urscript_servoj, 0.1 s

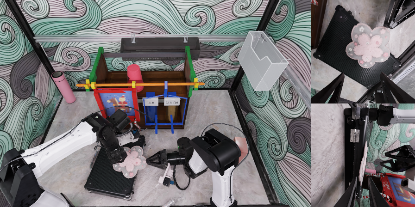R joints 30 113 22 68 -61 -113, 212 -22 75, -2 98 -19, -6 19 98, 27. L joints -40 89 73 -69 1 21, 221 114 152, 7 -7 -100, -88 -48 -2, 80. Camera -127 -54 880, 65 0 -76, -1 -100 -1
servoj([0.5156, 1.9741, 0.3823, 1.1881, -1.0643, -1.9652]) # right
rq_move(185) # right
servoj([-0.7033, 1.5538, 1.2758, -1.1990, 0.0175, 0.3656]) # left
rq_move(49) # left

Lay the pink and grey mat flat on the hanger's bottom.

servoj([0.5732, 2.0323, 0.4221, 1.1970, -1.0220, -1.9108]) # right
rq_move(188) # right
servoj([-0.6290, 1.4201, 1.2654, -1.2508, 0.0294, 0.3410]) # left
rq_move(50) # left
